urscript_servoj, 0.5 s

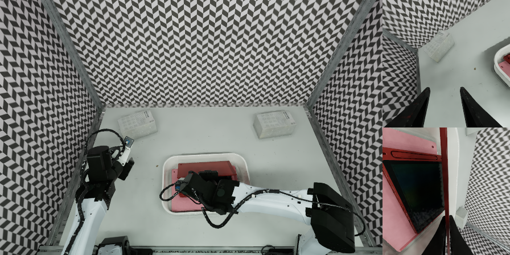R joints 67 97 67 -30 43 -38, 258 10 132, 77 5 -64, 64 3 77, 5. L joints 6 53 38 -20 4 34, 311 318 185, 81 -1 -58, -30 -86 -40, 53. Camera -111 49 882, 63 2 -78, 1 -100 -2
servoj([1.1736, 1.6979, 1.1636, -0.5270, 0.7569, -0.6601]) # right
rq_move(241) # right
servoj([0.1036, 0.9237, 0.6718, -0.3508, 0.0779, 0.5916]) # left
rq_move(108) # left

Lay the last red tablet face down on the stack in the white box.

servoj([1.1656, 1.7142, 1.1401, -0.5008, 0.7292, -0.6791]) # right
rq_move(255) # right
rq_move(105) # left
